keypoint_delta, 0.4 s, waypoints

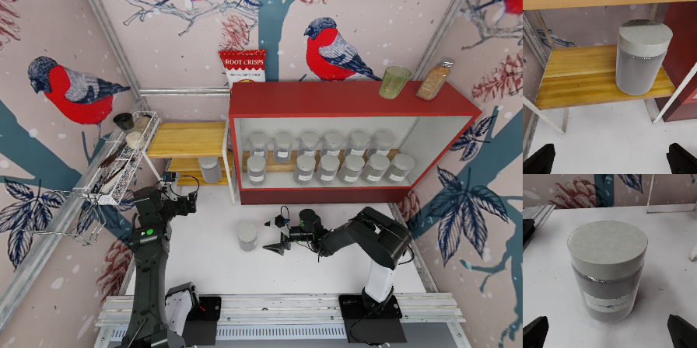R 21 795 357, -96 28 8, 9 2 100, 91. L -278 617 435, 8 43 90, 100 1 -10, 91. Camera 883, 0 76 65, 100 0 0

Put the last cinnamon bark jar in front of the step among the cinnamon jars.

R500500500500500496500500504 L496507506482500512472502487
